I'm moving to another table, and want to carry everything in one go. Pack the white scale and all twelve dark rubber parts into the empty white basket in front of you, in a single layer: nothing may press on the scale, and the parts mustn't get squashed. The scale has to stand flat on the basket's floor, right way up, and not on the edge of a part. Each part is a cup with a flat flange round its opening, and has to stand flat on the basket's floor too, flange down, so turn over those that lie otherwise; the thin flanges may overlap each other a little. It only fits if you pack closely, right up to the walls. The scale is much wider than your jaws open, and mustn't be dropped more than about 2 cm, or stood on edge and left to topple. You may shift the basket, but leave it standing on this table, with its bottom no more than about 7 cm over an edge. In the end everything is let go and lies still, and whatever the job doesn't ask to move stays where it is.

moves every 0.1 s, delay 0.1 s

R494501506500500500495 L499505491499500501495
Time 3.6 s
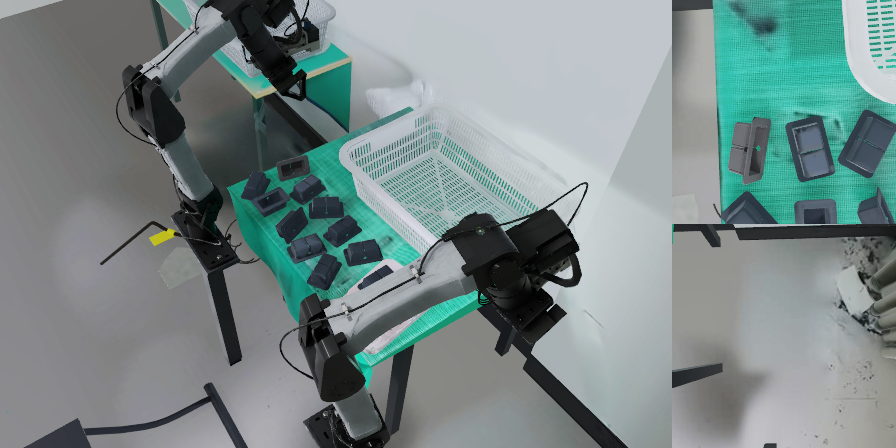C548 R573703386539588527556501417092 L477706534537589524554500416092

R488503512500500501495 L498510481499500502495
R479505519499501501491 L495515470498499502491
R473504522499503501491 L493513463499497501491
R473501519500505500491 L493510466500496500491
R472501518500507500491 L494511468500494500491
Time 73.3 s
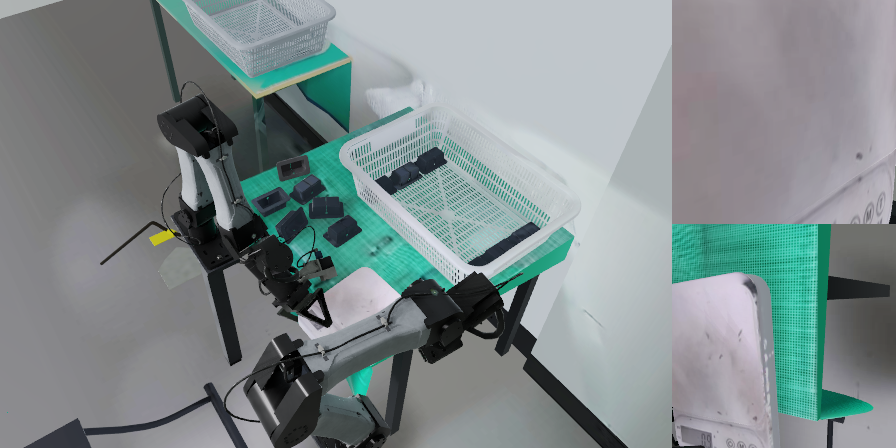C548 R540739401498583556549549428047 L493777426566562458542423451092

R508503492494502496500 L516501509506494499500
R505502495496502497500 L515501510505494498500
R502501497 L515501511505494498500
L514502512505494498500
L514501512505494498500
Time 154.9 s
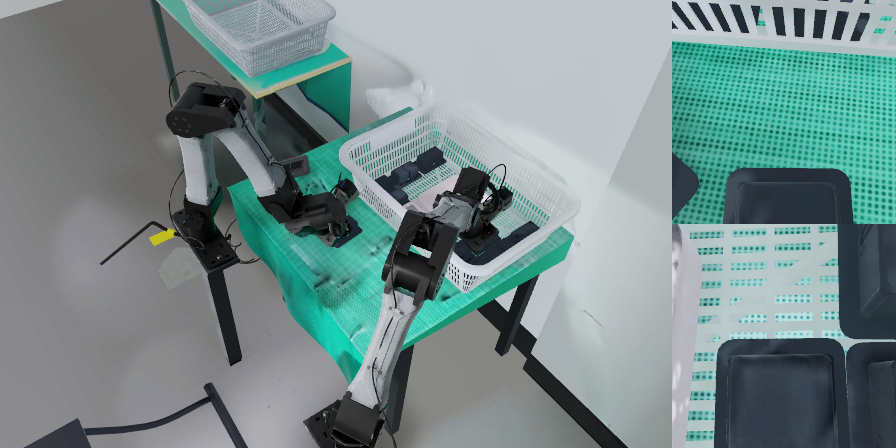C548 R585774484543581539559507420034 L506777495554567551568501427034

R500501500500500501514 L500494498499501498506
R500501500500500501513 L503484498498501494500
R500500500500500500508 L503469499498501494500
R501495500 L503455501498501494500
R502493500 L507453502498500493500
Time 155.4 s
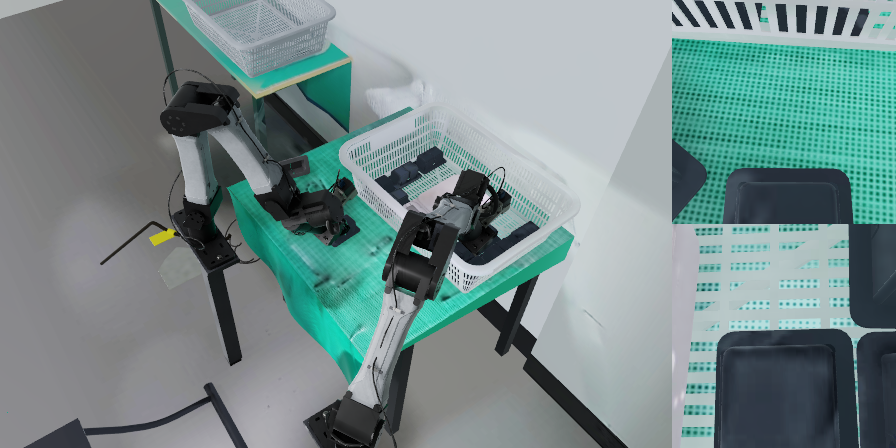C548 R584776484542582539560507420046 L504775494554569549567501425034

R502487501 L510447498498499491500
R503481502503500498500 L508444494498500492500
R503476503504500497500 L506439492498500492500
R504464504506500496500 L505428489497500490500
R504450505509500495500 L502420485496500490500
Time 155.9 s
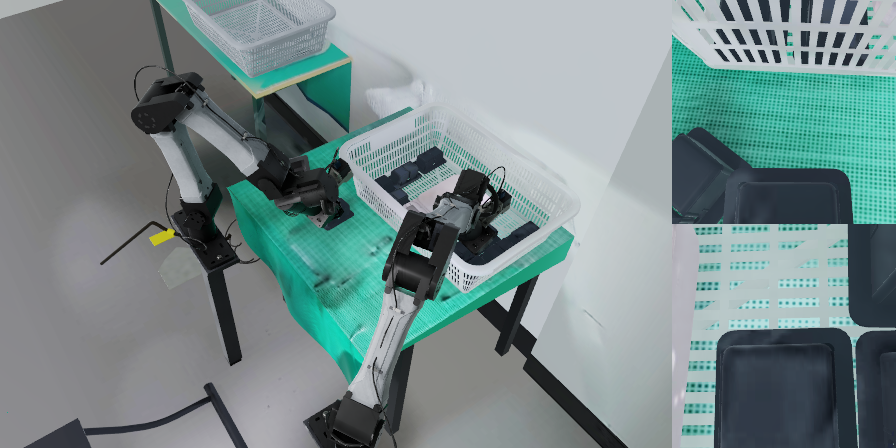C548 R584776484541582538560507420046 L501761495552571549566504425034

R503432504511500493500 L513417493494500489500
R501418503512500493500 L526419502494500488500
R495421495508500494500 L535441511494501490500
R489432488503500496500 L537463519497501494500
R487439486500501497500 L539480521498503498500
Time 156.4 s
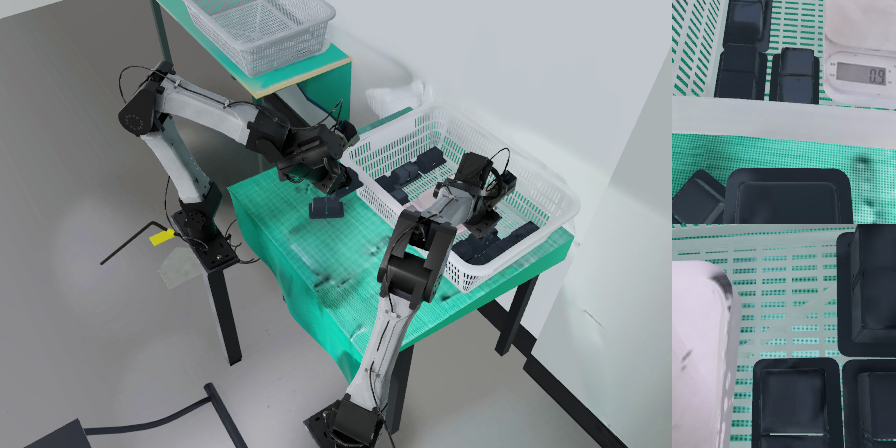C548 R584759483544578544560510421046 L507737496556570544565495425034

R491452492501501497500 L529485511499504498500
R490449494502501496500 L531482512499504496500
R486446490501501496500 L535480515499503495500
R483440486501501496500 L542480522498502495500
R489444493504501495500 L531481514499502495500
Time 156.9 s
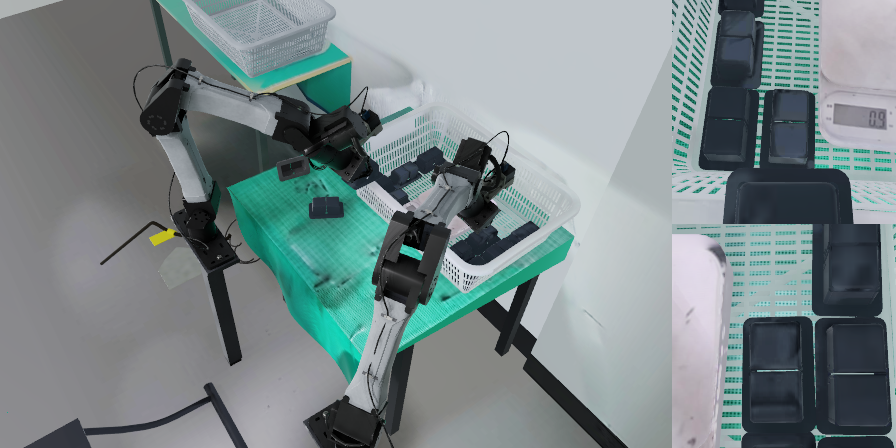C548 R579749477542583537560505420046 L518738503555573542564495423034

R489443493504501495517 L532481514499503495500
R487446488501501496517 L536480516499503495500
R484445485500501497508 L543479523499502494500
R488451491503501495500 L532481515500502495500
R491452493505501495500 L532481515500502495500
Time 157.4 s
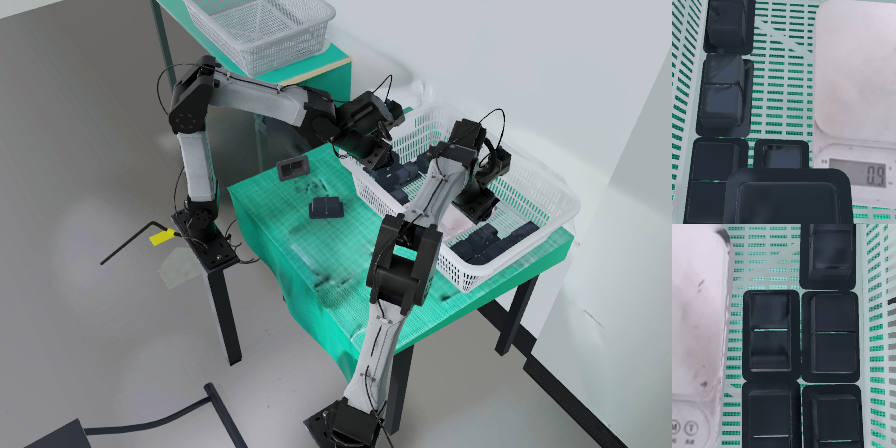C548 R574737473541585533561501421062 L530738511555574539563494423034

R491458490503501496500 L537479517499502494500
R490458489502501496500 L542480524499501495500
R492462493503501496500 L530483517500501495500
R494468496504501496500 L525495513500502496500
R496474497504501496500 L525504511499502496500
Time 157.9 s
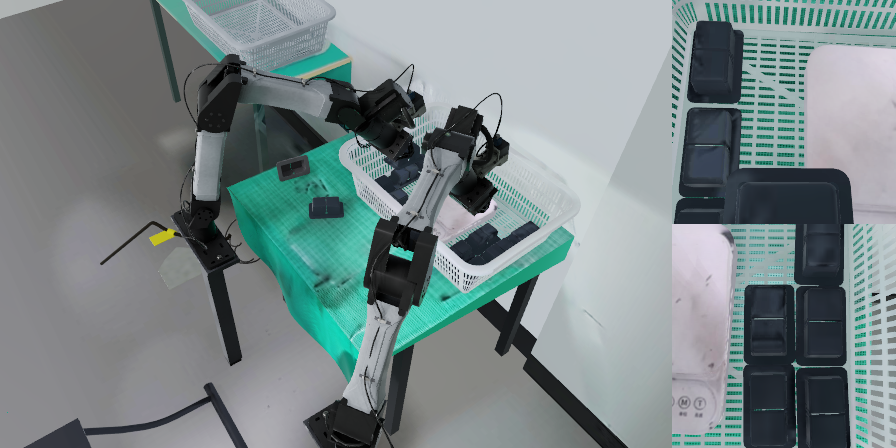C548 R572729471542585532561500421062 L542739518555575537562493422034

R497479496504501496500 L528508514499502496500
R497479496504501496500 L521516513499501496500
R496479496503501497500 L516515510499501495500
R497482496503501497500 L510516507499501496500
R498490498 L504522505
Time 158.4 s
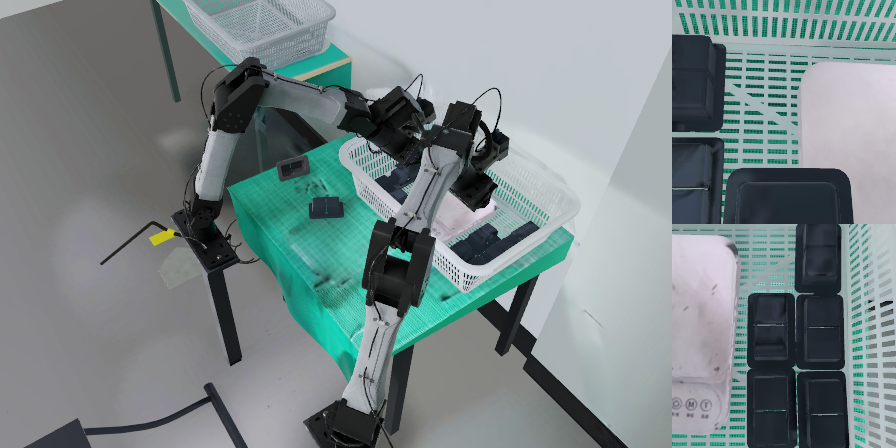C548 R571725470544583533560500420062 L549747523559573535560490420034

R500496499 L502517503
L503511505
R500504500 L504506507
R500504500 L505506508
R500504500 L503507507
